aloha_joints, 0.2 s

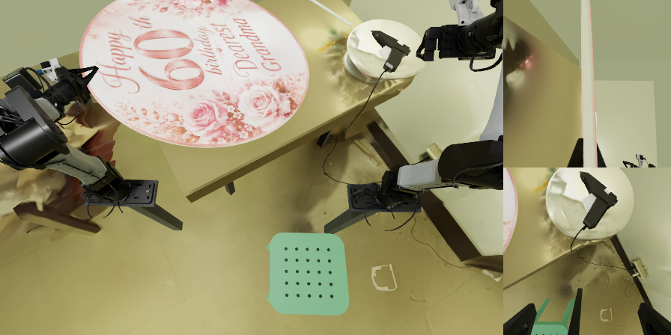R joints -12 76 98 -84 -5 -12, 275 -442 314, 48 0 -88, 3 -100 2, 95. L joints 41 83 31 21 70 -57, 330 475 165, 83 -53 -17, 10 -16 98, 7. Camera -224 -14 839, 35 2 -94, 2 -100 -1
[0.709, 1.441, 0.538, 0.373, 1.227, -0.987, 0.07, -0.206, 1.332, 1.712, -1.460, -0.092, -0.213, 1.00]

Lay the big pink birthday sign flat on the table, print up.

[0.710, 1.594, 0.466, 0.556, 1.358, -1.031, 0.00, -0.206, 1.332, 1.712, -1.460, -0.092, -0.213, 1.00]
